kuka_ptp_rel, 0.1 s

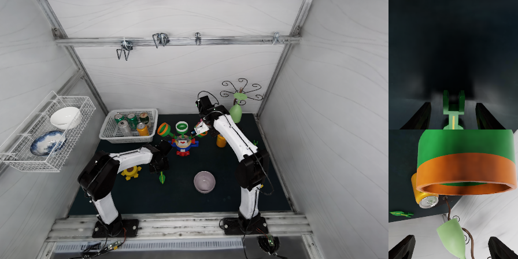R joints 25 109 113 -65 24 -95, 441 -169 247, 57 -18 -80, 77 46 45, 87. L joints -36 104 63 -41 -9 -46, 296 130 23, 20 4 -98, 21 -98 0, 54. Camera -135 -60 882, 65 -1 -76, -2 -100 0

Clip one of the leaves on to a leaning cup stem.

R: GRIP(88.6)
L: PTP_REL {A1 0.01, A2 -0.03, A3 -0.17, A4 0.15, A5 0.00, A6 0.00}
L: GRIP(53.7)
